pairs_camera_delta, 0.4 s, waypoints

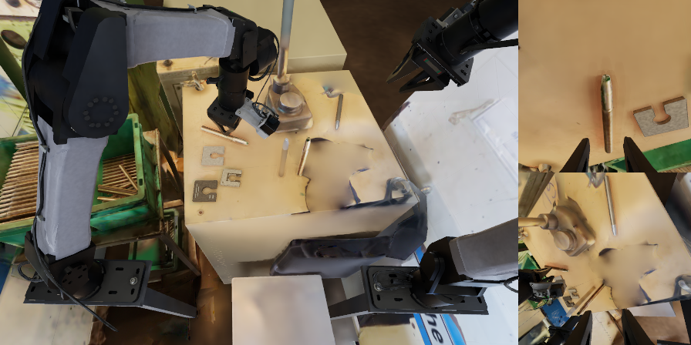R 257 -166 476, -36 24 90, 81 57 17, 29. L -74 -113 640, -15 45 88, -43 78 -47, 34. Camera 535, 1 -53 -85

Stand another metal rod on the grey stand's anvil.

R: position x=+0 y=+0 z=+0 grip=+1 | L: position x=-2 y=+19 z=+32 rotation rx=-0.5 ry=-0.5 rz=-1.5 grip=+1
